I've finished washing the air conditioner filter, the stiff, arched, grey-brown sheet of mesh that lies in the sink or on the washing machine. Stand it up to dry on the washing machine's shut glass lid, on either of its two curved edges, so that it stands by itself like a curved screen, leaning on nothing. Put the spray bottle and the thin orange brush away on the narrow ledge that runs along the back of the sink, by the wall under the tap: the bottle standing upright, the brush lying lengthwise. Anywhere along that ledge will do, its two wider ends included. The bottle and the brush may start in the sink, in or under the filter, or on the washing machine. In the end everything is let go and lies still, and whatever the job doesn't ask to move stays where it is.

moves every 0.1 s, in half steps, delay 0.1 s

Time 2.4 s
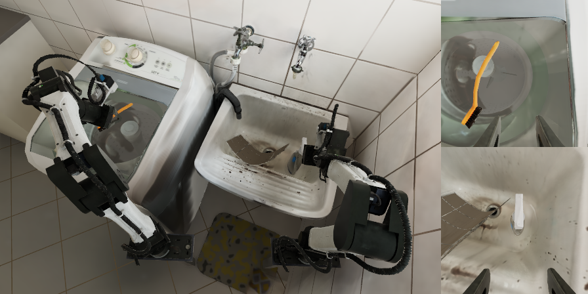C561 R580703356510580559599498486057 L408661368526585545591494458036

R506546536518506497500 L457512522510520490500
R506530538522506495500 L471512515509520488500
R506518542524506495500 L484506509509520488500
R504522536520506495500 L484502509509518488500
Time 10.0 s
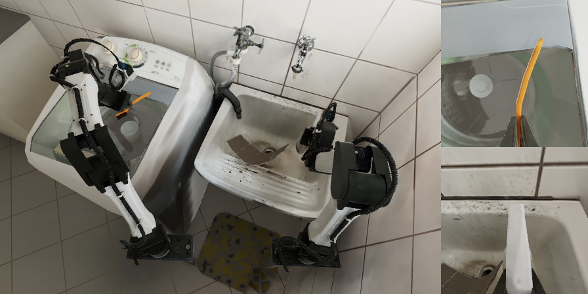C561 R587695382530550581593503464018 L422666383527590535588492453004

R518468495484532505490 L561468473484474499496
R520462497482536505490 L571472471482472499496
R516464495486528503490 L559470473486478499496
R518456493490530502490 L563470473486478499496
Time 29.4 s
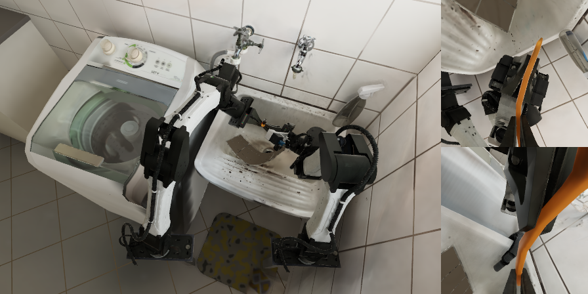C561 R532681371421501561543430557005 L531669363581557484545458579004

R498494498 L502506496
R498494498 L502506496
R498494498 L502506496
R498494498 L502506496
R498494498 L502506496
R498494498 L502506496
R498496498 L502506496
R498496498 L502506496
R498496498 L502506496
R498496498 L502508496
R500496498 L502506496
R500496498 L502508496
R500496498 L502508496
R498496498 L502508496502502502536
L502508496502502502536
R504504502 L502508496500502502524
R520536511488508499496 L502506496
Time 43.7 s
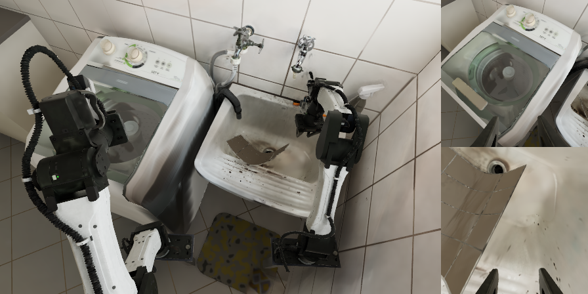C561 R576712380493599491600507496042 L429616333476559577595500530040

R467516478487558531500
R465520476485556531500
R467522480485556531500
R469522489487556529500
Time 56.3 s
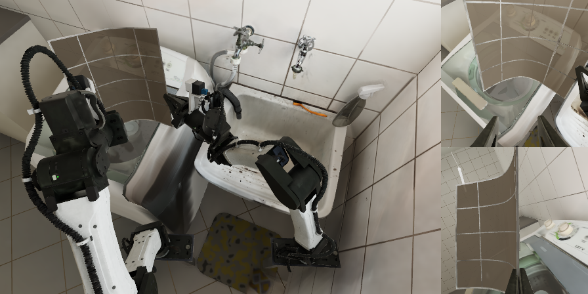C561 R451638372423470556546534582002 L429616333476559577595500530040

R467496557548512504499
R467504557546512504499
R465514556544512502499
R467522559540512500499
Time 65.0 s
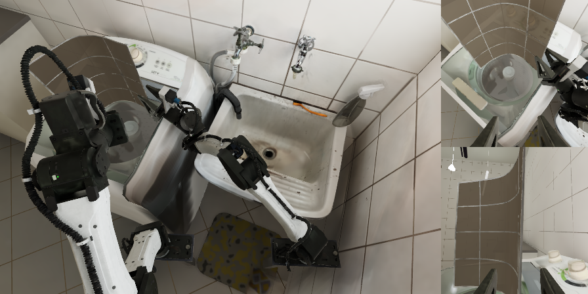C561 R431651385424448540548498588045 L429616333476559577595500530040

hold
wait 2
R512496493
R525494487
R545486476500498498500
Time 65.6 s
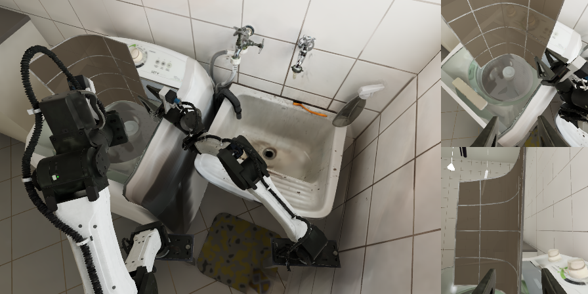C561 R431655385424450541548499588045 L429616333476559577595500530040

R566450467502498500500
R578426464502498498500
R582396460508498504500
R576390468512498507500
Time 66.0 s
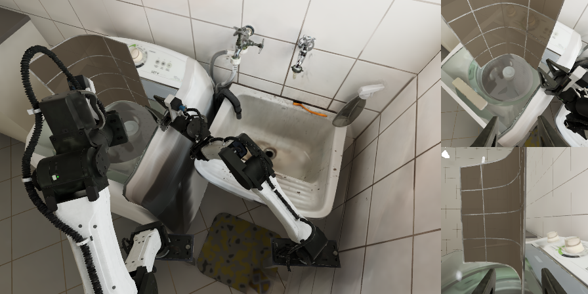C561 R438658380421459545549501587045 L429616333476559577595500530040

R569394471514496507500
R559412473512494505500
R551424472510494502500
R545428474508494502500
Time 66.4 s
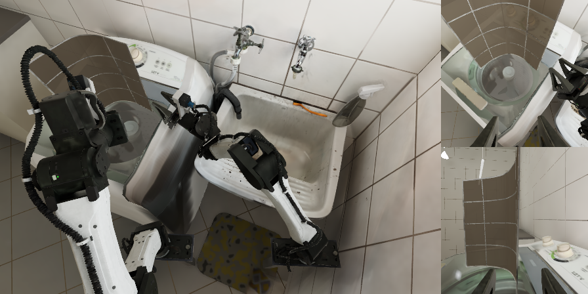C561 R445651378421459545549500587045 L429616333476559577595500530040

R541430476508494504500
R537432478508494504500
R537436480508496502500
R537440482506496502500
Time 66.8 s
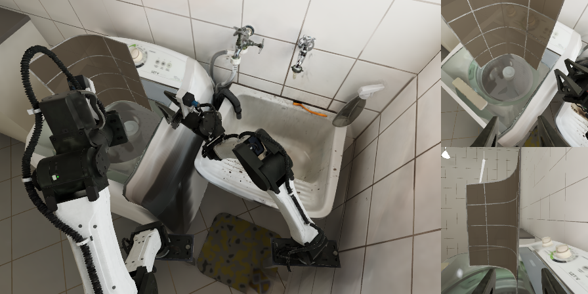C561 R448648376420460545549500587045 L429616333476559577595500530040

R537440482506496500500
R535442484506496500500
R529448485506496500500
R525456489506496500500
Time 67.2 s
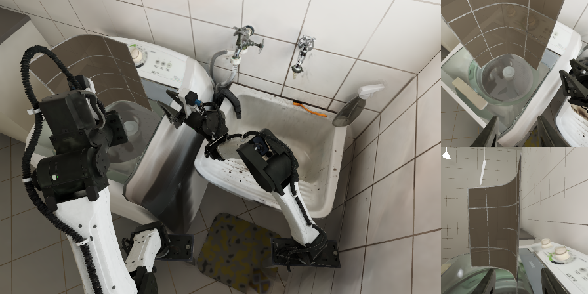C561 R450645375420460544549499587045 L429616333476559577595500530040

R520464491504496500500
R518466491
R520466491
R520466491
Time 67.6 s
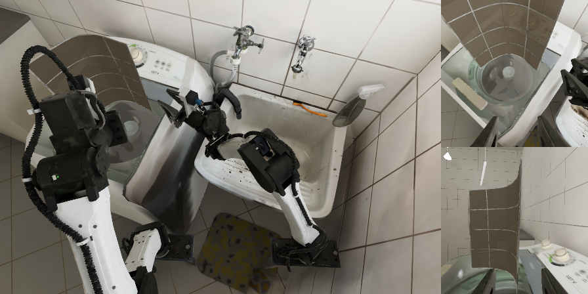C561 R450645374420460544548499588045 L429616333476559577595500530040

R516466493
R510472494
R502488496
R498504498
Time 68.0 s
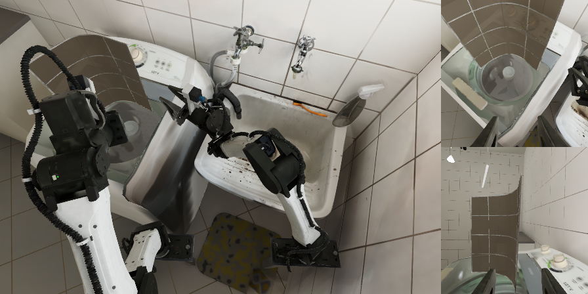C561 R453639373420458542548497588045 L429616333476559577595500530040

R498510500
R498508502
R498506502
hold
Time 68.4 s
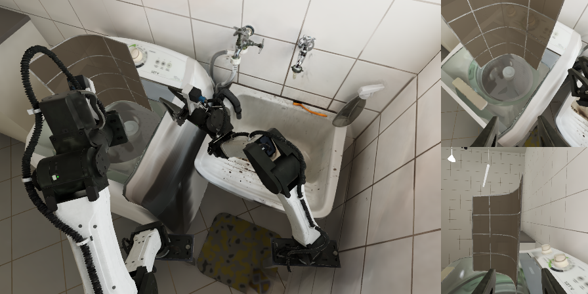C561 R453640373419459542547497588045 L429616333476559577595500530040

hold
hold
hold
hold
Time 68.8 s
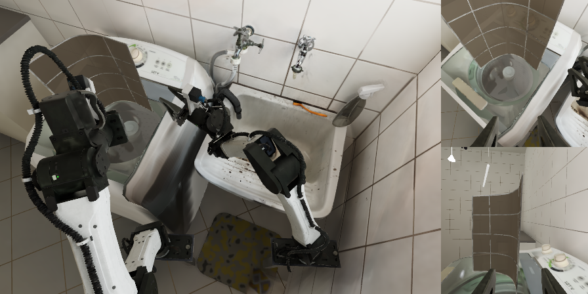C561 R453640373419459542547497588045 L429616333476559577595500530040

hold
hold
hold
hold
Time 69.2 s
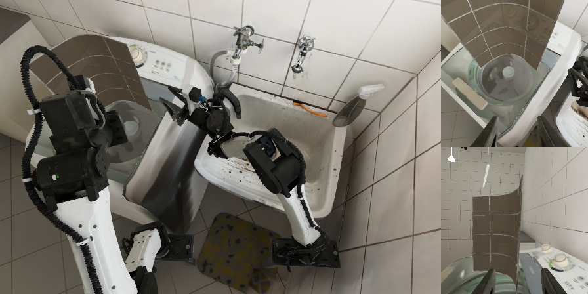C561 R453640373419459542547497588045 L429616333476559577595500530040

hold
hold
hold
hold
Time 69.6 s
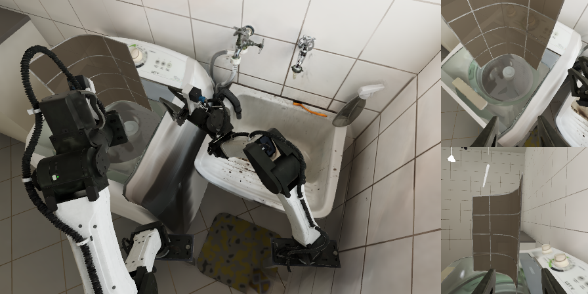C561 R453640373419459542547497588045 L429616333476559577595500530040

done
